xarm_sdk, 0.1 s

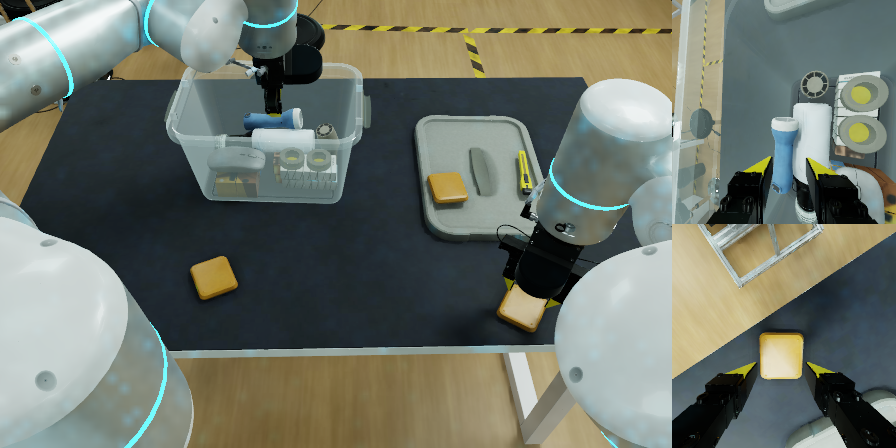R 539 -285 48, 0 0 -100, 55 83 0, 54. L 924 134 123, 30 -1 -95, -95 -1 -30, 37. Camera 53 44 795, 65 -2 -76, -2 -100 1
right.set_servo_cartesian([538.6, -284.9, 47.8, 180.0, 0.1, 146.6])
right.set_gripper_position(562)
left.set_servo_cartesian([923.5, 134.2, 123.0, -162.4, -0.5, -89.7])
left.set_gripper_position(380)

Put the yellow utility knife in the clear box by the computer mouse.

right.set_servo_cartesian([538.7, -284.9, 47.8, 180.0, 0.0, 146.6])
right.set_gripper_position(558)
left.set_servo_cartesian([923.8, 79.6, 165.6, -162.1, -2.5, -84.3])
left.set_gripper_position(369)
